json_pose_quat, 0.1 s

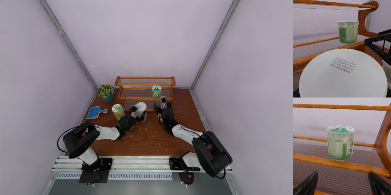R 399 -158 187, 98 16 -9, 16 -99 2, 90. L 347 -2 162, 83 -55 -1, -55 -83 -1, 81. Camera -51 -62 780, 64 2 -77, 0 -100 -2
{"right": {"position": [0.399, -0.158, 0.187], "rotation": [0.048, -0.735, -0.068, -0.673], "gripper": 0.090}, "left": {"position": [0.347, -0.002, 0.162], "rotation": [0.199, 0.681, -0.208, 0.674], "gripper": 0.081}}

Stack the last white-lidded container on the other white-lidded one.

{"right": {"position": [0.411, -0.151, 0.200], "rotation": [0.048, -0.718, -0.057, -0.692], "gripper": 0.091}, "left": {"position": [0.342, 0.001, 0.169], "rotation": [0.207, 0.661, -0.194, 0.695], "gripper": 0.074}}
